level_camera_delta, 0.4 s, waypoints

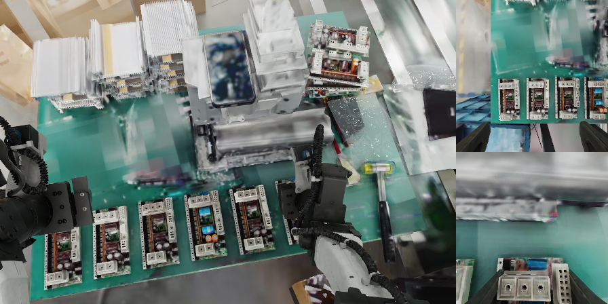R 152 776 266, -10 75 65, 99 -2 16, 62. L -267 553 164, -8 89 45, 99 0 17, 92. Camera 802, 0 91 41, 100 0 0

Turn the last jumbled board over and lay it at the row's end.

R498500500499498502485 L500500500501500500501
